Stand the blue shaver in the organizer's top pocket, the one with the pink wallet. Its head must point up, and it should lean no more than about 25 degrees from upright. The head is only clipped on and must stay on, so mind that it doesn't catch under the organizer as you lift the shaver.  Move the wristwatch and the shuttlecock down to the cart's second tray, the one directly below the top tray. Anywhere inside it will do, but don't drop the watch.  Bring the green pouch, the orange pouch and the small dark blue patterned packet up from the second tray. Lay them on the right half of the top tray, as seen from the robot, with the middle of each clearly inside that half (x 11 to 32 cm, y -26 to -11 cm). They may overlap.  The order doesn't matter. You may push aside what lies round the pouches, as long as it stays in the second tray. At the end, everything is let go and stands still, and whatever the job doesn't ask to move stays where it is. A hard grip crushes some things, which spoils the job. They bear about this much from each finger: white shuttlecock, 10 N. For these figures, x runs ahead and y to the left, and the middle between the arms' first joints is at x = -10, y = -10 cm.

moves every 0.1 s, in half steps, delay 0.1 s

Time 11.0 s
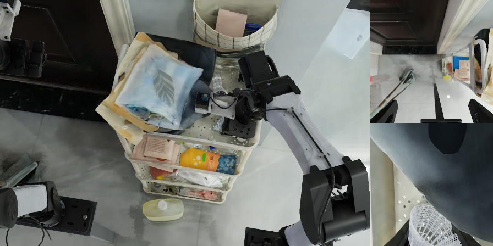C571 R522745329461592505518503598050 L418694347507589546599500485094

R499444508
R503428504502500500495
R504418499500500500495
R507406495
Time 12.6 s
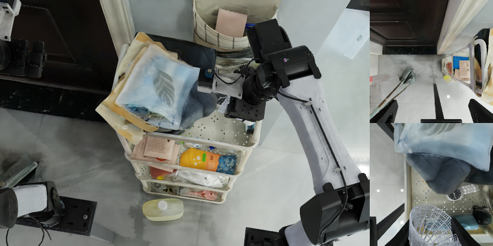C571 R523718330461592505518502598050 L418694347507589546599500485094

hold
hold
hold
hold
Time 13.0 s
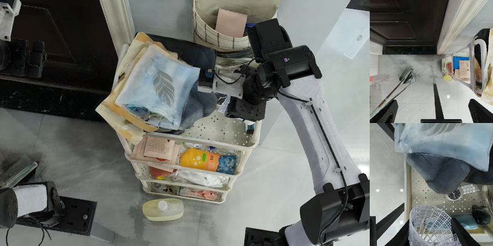C571 R523718330461592506518502598050 L418694347507589546599500485094

R524494498500504502500
R552488494501506504500
R575484490501510506500
R582478481503508506500
R581476471503506506500
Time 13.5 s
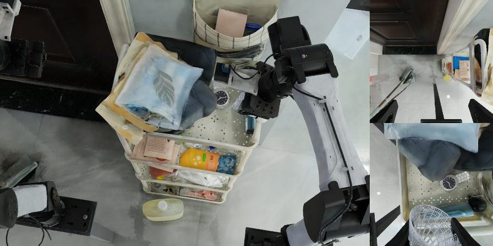C571 R532717332461592508524502597050 L418694347507589546599500485094

R552484470
R552492470499502506500
R558496473499504508500
R573496472500506512500
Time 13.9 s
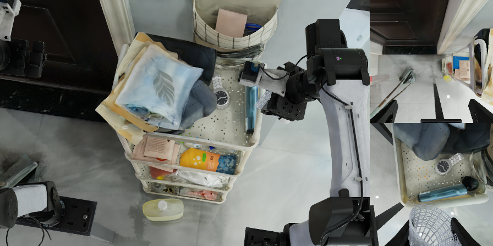C571 R544714331459591512529500596050 L418694347507589546599500485094

R553498476499504508500
R539518480502502512500
R534540485503502518500
R547556491503508522500
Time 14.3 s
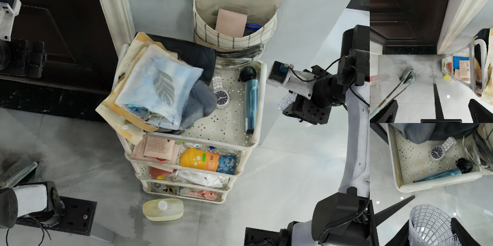C571 R555715329456589515535502594050 L418694347507589546599500485094

R536538500506506515500
R520544511511504517500
R513560518511504519500
R517582518508508523500
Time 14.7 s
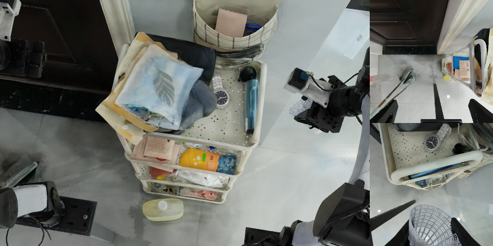C571 R562722329450585519540503592050 L418694347507589546599500485094

R517564518507508519500
R511564520509506517500
R507568521511506517500
R507586519509508519500
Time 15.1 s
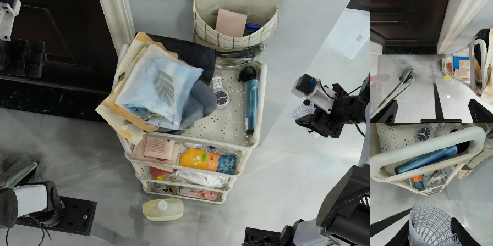C571 R566733331444580523545505589050 L418694347507589546599500485094

R506568515506506515500
R501568518508504513500
R495570519510504511500
R490588516508504513500
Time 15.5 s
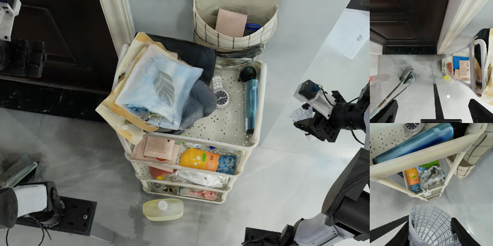C571 R568744333440575527547506588050 L418694347507589546599500485094

R491570509506504511500
R492568515505506509500
R491570518507506509500
R486586516504506512500
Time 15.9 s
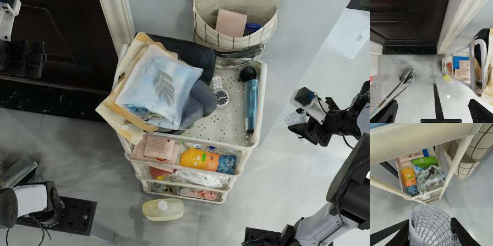C571 R567756335438572530548506587050 L418694347507589546599500485094

R487570508502506512500
R488568512504506510500
R486568514505506509500
R482584515504506512500
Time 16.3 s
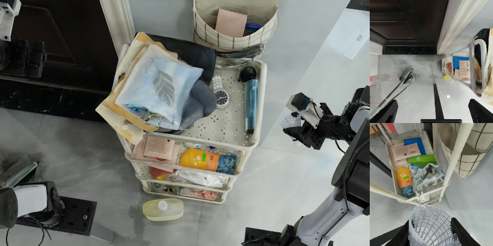C571 R567767337436570532550506586050 L418694347507589546599500485094

R483568505502506512500
R477566510504506512500
R470564517506506511500
R463578520504506514500
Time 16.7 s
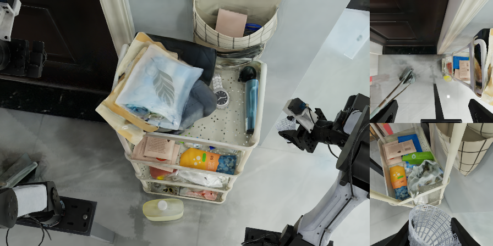C571 R567779338434567535552507585050 L418694347507589546599500485094

R440572519502504514500
R427556526504506514500
R426536530506506513500
R420520535506508513500
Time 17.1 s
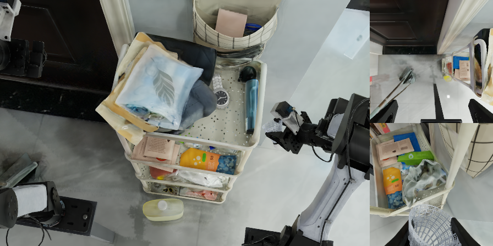C571 R559790341432564536553509585050 L418694347507589546599500485094

R418512535504510514500
R421506528504510514500
R418504529502510514500
R420504531502510512500
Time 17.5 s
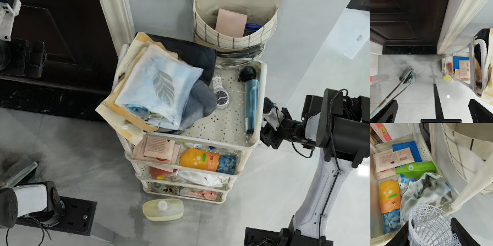C571 R546793346429560538553510584050 L418694347507589546599500485094

R425504528502510510500
R425508528501512508500
R435512524501514506500
R443514523501512506500
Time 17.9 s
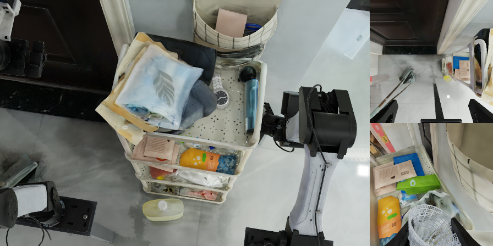C571 R534793351427555539554511584050 L418694347507589546599500485094

R460510518501512504500
R475514518502512502500
R481518519504510501500
R482522517504508499500
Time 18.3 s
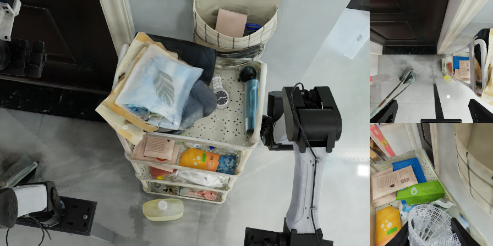C571 R527796353426554541556513582050 L418694347507589546599500485094

R483522511502506500500
R489512508
R491512507
R493514505
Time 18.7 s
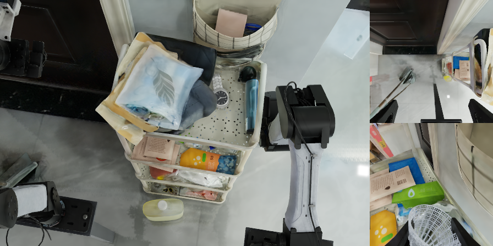C571 R525798354427554542557514581050 L418694347507589546599500485094

R490520502
R490522500
R492518499
R494510501
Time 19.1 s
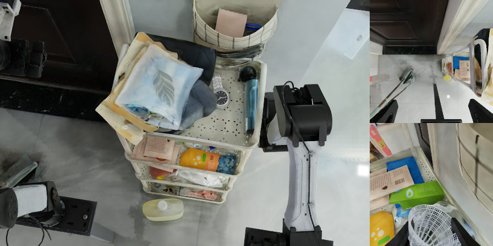C571 R525801355427553542557514581049 L418694347507589546599500485094

R494506501
R496506499
R496506499
R496506499
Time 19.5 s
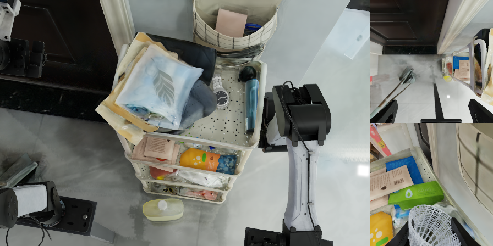C571 R524801355427553543557513581049 L418694347507589546599500485094

R495506497
R497506496
R501504496
R501504494
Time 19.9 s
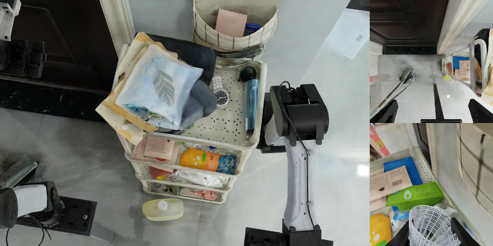C571 R524802355428553544558512581049 L418694347507589546599500485094

R501504494
R501502496
hold
hold
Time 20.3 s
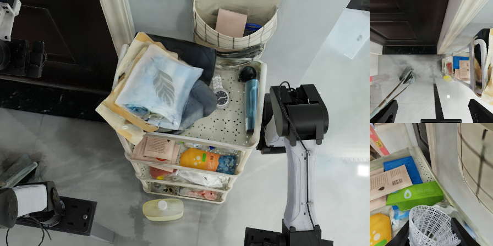C571 R524802355428553544558512580049 L418694347507589546599500485094

hold
R500508498500500500506
R500514498
R500514498500500500514
R500512498
R500508500
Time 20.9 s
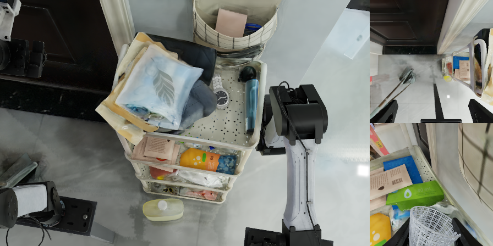C571 R524803354428553544558513580057 L418694347507589546599500485094

R499498506502498500491
R499496508502498500492
R499496508502498500494
R499496508
